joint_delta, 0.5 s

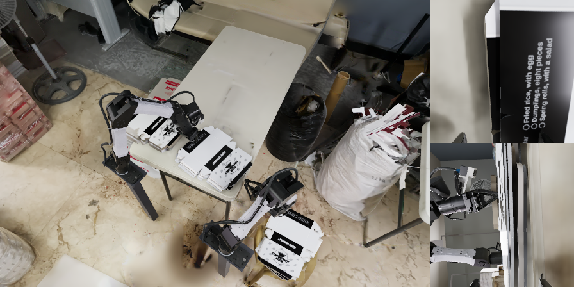R joints -18 134 57 -64 -82 -49, 284 -227 22, 22 97 -8, -4 -7 -100, 39. L joints -25 104 66 -39 5 -22, 328 142 30, 17 -16 -97, -7 -99 15, 51. Camera -232 -437 1178, 44 33 -83, 60 -80 -1

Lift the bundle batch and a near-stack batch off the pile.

R499490494499500495500 L500501510493499503499
